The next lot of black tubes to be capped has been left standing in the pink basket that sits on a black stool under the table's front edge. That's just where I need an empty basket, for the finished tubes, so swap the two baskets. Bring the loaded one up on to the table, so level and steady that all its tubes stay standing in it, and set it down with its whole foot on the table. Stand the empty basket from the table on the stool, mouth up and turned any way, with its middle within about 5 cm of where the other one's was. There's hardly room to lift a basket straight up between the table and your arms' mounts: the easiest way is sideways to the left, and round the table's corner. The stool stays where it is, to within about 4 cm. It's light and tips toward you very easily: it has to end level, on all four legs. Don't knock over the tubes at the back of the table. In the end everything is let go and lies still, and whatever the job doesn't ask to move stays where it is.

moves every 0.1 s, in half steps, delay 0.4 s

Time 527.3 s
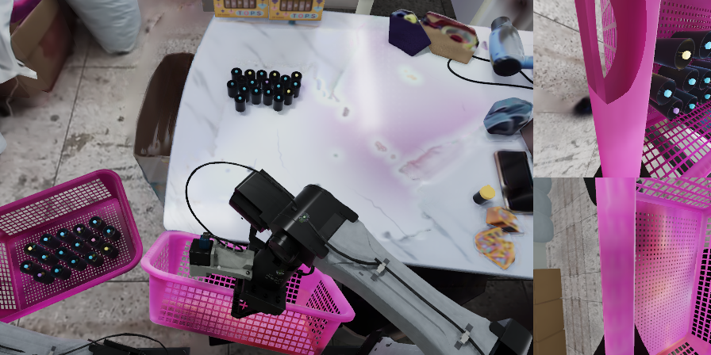C564 R491663267453576454504554584011 L359721286547586522578448535011

R488614541489504485490 L563388562499494504490
R496614535498508480490 L584406564498496501490
R501614531506510477490 L605420564496498495490
R508610519516512476490 L624438565496502493490
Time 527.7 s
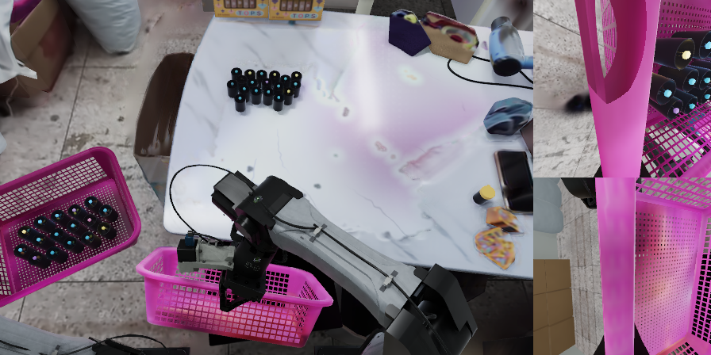C564 R485680272459573445501561579011 L363706293547585522576448538011

R512608507523512474490 L632448569496502493490
R519600488534510473490 L638458569496504495490
R522590477542508475490 L641466572496506495490
R529574470552508480490 L648476568494508494490
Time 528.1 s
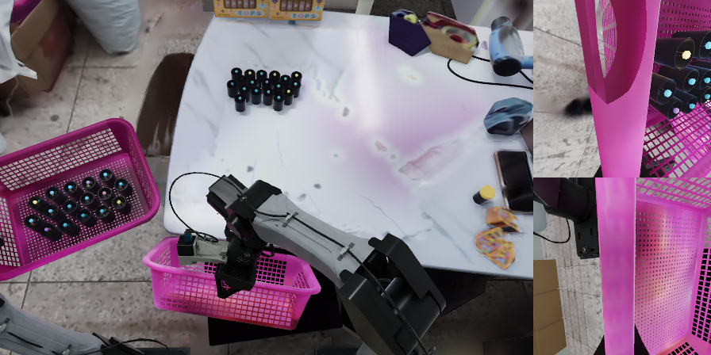C564 R483698280462579452505553585011 L376692305544587522580451535011

R531564472562508483490 L651484565494508494490
R541564475564508485490 L652492560494508495490
R549568481566508484490 L651496556494510495490
R558574491567508486490 L647500551494510495490
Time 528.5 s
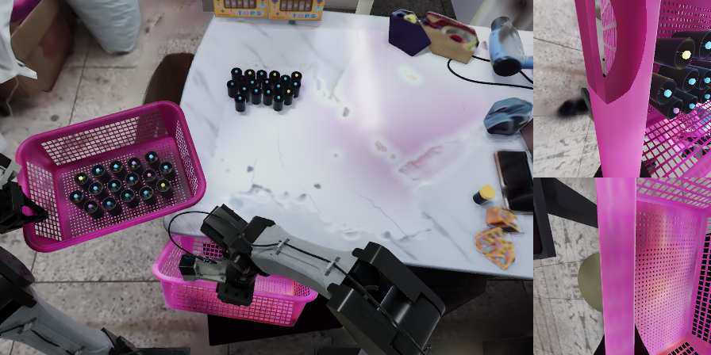C564 R484715280468591474509530595011 L398687317546587517583451527011

R562576498567510488490 L642506549494510495490
R563576508561508488490 L630512544495510497490
R565580516557508483490 L621520540495510497490
R570584525546506478490 L604532533493510496490
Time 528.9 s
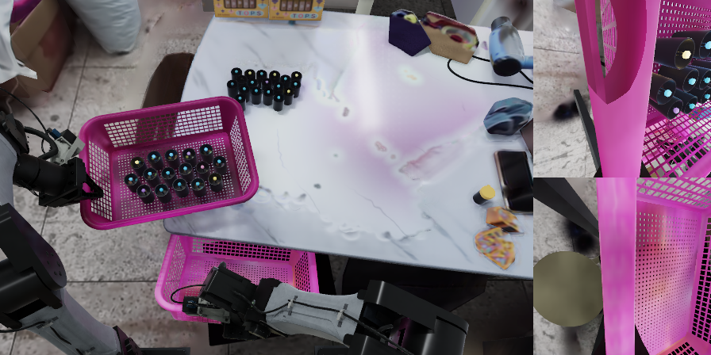C564 R487725273469595507504494600011 L423687329547588510586452516011

R568580532539502478490 L590544529491510497490
R561566536525504480490 L569546521491508497490
R560560532514504479490 L553538517493508498490
R547540523507504481490 L529522512
